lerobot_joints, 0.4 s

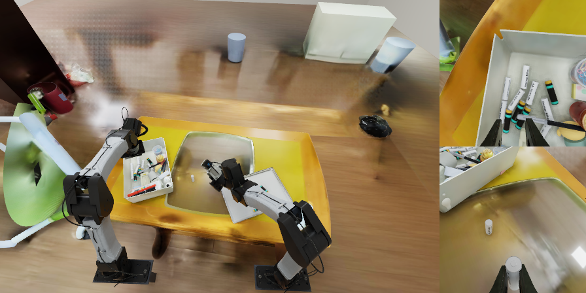R joints 35 98 58 7 -10 -23, 377 -7 131, 56 62 -55, 81 -54 23, 13. L joints 0 114 101 -56 -22 -23, 463 378 145, 33 38 -87, 49 -85 -18, 25. Camera -54 -48 887, 62 0 -79, 3 -100 2
{"right_j1.pos": 35.0, "right_j2.pos": 98.2, "right_j3.pos": 57.7, "right_j4.pos": 6.9, "right_j5.pos": -10.4, "right_j6.pos": -22.6, "right_grip.pos": 14, "left_j1.pos": 0.5, "left_j2.pos": 114.4, "left_j3.pos": 101.3, "left_j4.pos": -55.8, "left_j5.pos": -21.8, "left_j6.pos": -22.8, "left_grip.pos": 27}

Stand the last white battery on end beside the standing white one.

{"right_j1.pos": 44.5, "right_j2.pos": 116.9, "right_j3.pos": 52.2, "right_j4.pos": 49.3, "right_j5.pos": 0.0, "right_j6.pos": -0.9, "right_grip.pos": 0, "left_j1.pos": 0.5, "left_j2.pos": 114.4, "left_j3.pos": 101.3, "left_j4.pos": -55.8, "left_j5.pos": -21.8, "left_j6.pos": -22.8, "left_grip.pos": 26}
